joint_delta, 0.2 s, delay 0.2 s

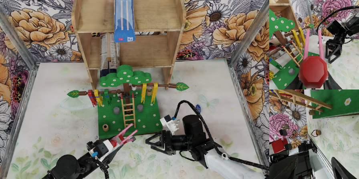R joints 21 80 32 5 -58 53, 232 -65 125, 8 93 -36, -3 -36 -93, 68. L joints -46 41 23 12 5 12, 205 66 241, 62 -78 -11, -78 -59 -20, 33. Camera -8 14 926, 53 -2 -85, -2 -100 1

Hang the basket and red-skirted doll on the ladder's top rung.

R505500492546523493499 L503511513505535504490
